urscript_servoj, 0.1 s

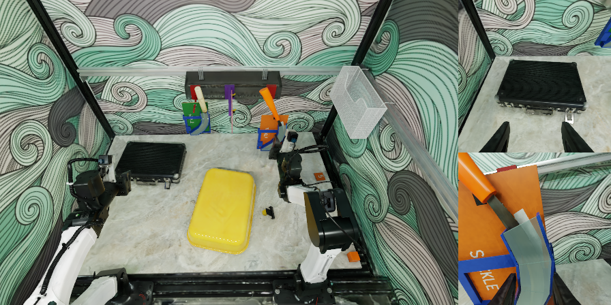R joints 6 101 48 57 6 8, 508 -268 240, 100 1 6, 2 -99 -16, 34. L joints 7 53 41 -11 3 3, 338 332 235, 91 4 -42, 3 -100 -3, 52. Camera -126 -55 908, 64 0 -77, -1 -100 0
servoj([0.1035, 1.7649, 0.8414, 0.9882, 0.0964, 0.1397]) # right
rq_move(159) # right
servoj([0.1182, 0.9309, 0.7104, -0.1956, 0.0540, 0.0542]) # left
rq_move(110) # left

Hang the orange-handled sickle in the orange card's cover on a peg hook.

servoj([0.1044, 1.7649, 0.8571, 0.9973, 0.0829, 0.1452]) # right
rq_move(255) # right
servoj([0.1168, 0.9355, 0.6899, -0.1719, 0.0850, 0.0402]) # left
